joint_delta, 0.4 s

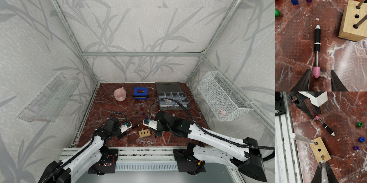R joints 57 68 48 -34 -11 -15, 146 -25 147, 17 60 -78, 97 -25 1, 6. L joints -26 51 14 -18 25 30, 161 146 35, 27 -60 -75, -90 -43 2, 34. Camera -45 55 798, 63 1 -77, 0 -100 -1

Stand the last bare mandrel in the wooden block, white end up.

R500501500500500500528 L521521492523509517501
